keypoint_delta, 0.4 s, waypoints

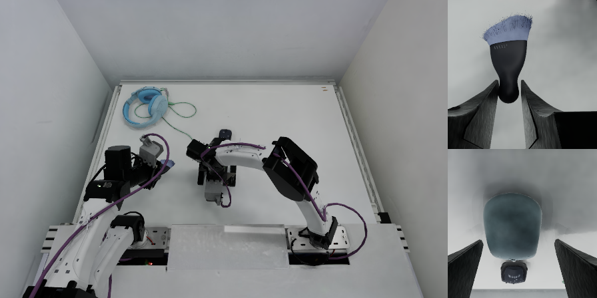R -20 833 372, 3 100 9, -100 2 7, 87. L -242 745 314, 35 71 62, 86 1 -50, 25. Camera 856, 0 87 49, 100 0 0

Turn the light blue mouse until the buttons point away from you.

R498440501503502484498499514 L500500500478499513522499488
